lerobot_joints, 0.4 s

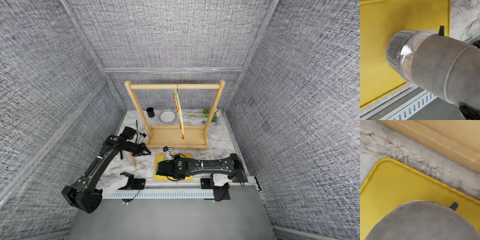R joints 87 83 73 -57 35 52, 109 14 194, 58 29 -76, 47 -88 3, 83. L joints -16 61 62 -78 41 -17, 146 150 216, 0 -68 -74, -7 -73 68, 0. Camera -125 -58 892, 63 0 -77, -1 -100 -1
{"right_j1.pos": 87.4, "right_j2.pos": 82.9, "right_j3.pos": 72.7, "right_j4.pos": -57.0, "right_j5.pos": 34.6, "right_j6.pos": 51.9, "right_grip.pos": 90, "left_j1.pos": -15.6, "left_j2.pos": 61.2, "left_j3.pos": 62.4, "left_j4.pos": -77.6, "left_j5.pos": 40.5, "left_j6.pos": -16.6, "left_grip.pos": 0}

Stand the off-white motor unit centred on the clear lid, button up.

{"right_j1.pos": 87.4, "right_j2.pos": 82.6, "right_j3.pos": 68.8, "right_j4.pos": -52.6, "right_j5.pos": 34.4, "right_j6.pos": 52.0, "right_grip.pos": 45, "left_j1.pos": -15.6, "left_j2.pos": 61.2, "left_j3.pos": 62.4, "left_j4.pos": -77.6, "left_j5.pos": 40.5, "left_j6.pos": -16.6, "left_grip.pos": 1}
